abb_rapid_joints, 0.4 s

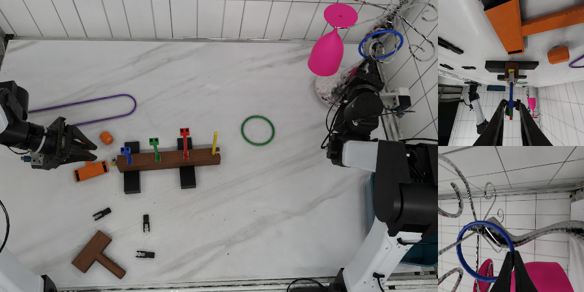R joints -6 116 53 73 20 91, 523 -408 213, 89 -42 17, 19 0 -98, 6. L joints 11 109 76 -67 46 -80, 331 247 107, 3 -73 -68, 100 8 -4, 23. Camera 0 11 849, 42 -7 -90, -3 -100 6
T_ROB_R: MoveAbsJ [-5.5,115.8,53.4,72.8,20.1,90.9], vmax, fine, tool0;
T_ROB_R: g_MoveTo 6.4;
T_ROB_L: MoveAbsJ [11.4,109.0,76.3,-67.0,46.1,-80.2], vmax, fine, tool0;
T_ROB_L: g_MoveTo 23.1;

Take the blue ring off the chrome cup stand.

T_ROB_R: MoveAbsJ [-5.1,114.2,53.1,72.6,20.1,90.4], vmax, fine, tool0;
T_ROB_R: g_MoveTo 0.0;
T_ROB_L: g_MoveTo 23.5;
